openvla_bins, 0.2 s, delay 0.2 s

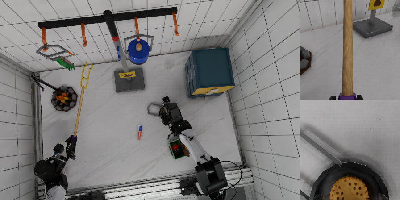R 100 67 1131, -19 -27 94, 93 -36 8, 60. L -386 196 1009, 37 -82 43, 93 37 -9, 20. Camera 1164, 0 -19 -98

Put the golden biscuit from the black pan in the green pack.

128 129 132 128 128 128 163 128 128 128 128 128 128 25
